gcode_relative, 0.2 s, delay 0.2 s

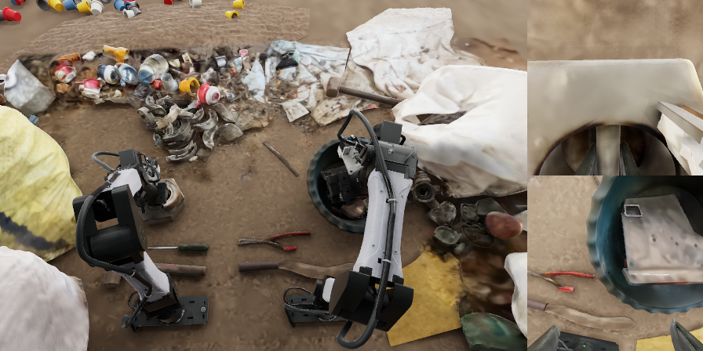R 239 -258 244, 32 8 -94, 22 -98 -1, 91. L 331 290 35, 27 -7 -96, 5 -99 9, 18. Camera -145 -21 901, 55 -3 -83, -3 -100 2

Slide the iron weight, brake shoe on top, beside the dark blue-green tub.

T1 G91 G1 X0.0 Y0.0 Z0.0 A0.0 B0.0 C0.0 S91.8
T2 G91 G1 X-0.7 Y-3.3 Z-1.4 A0.2 B0.1 C-1.1 S0.0
